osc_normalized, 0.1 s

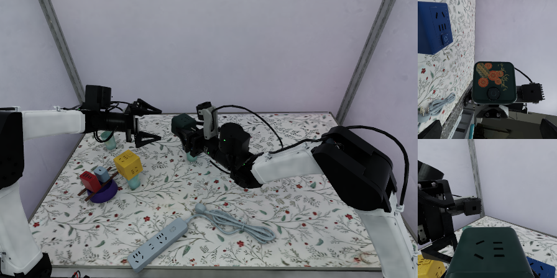R 402 90 209, 67 74 7, 74 -66 -14, 58. L 405 176 215, 7 -99 -15, 9 -15 99, 93. Camera -162 1 650, 76 3 -65, 2 -100 -2

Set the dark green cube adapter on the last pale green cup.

[0.000, 0.000, 0.000, 0.000, 0.000, 0.000, 0.11, 0.005, -0.022, -0.004, 0.000, -0.001, -0.007, -1.00]
